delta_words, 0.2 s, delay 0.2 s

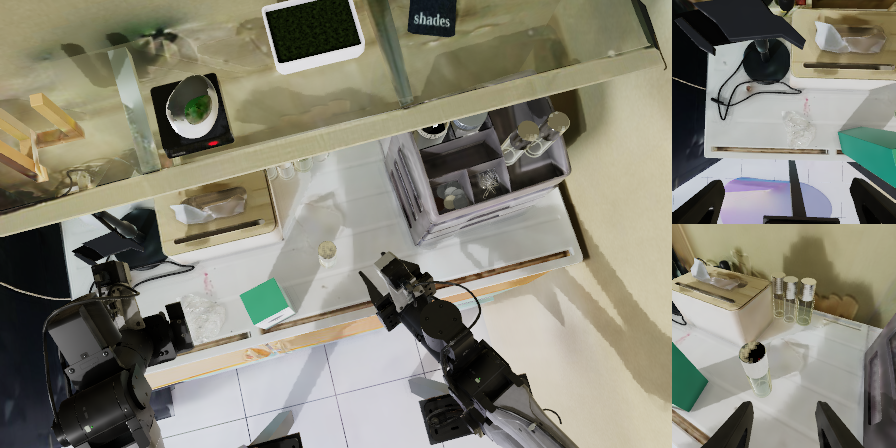R 66 949 138, -58 38 72, 77 -1 63, 45. L -272 837 46, -12 89 43, 96 0 27, 92. Camera 1096, 0 98 22, 100 0 0

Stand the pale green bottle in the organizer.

R left 33 down 16 away 10 tipaway 2 cw 4 tipleft 2 open 1 L right 0
